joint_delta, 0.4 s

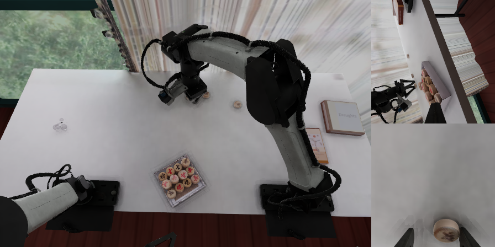R joints 43 139 117 -71 0 -81, 336 -2 16, -4 -4 -100, 84 54 -5, 49. L joints -142 108 56 -57 -61 -21, -105 42 65, 67 -59 -46, -34 31 -89, 0. Camera -38 2 614, 41 2 -91, 2 -100 -1

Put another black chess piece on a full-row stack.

R500499505515498500501
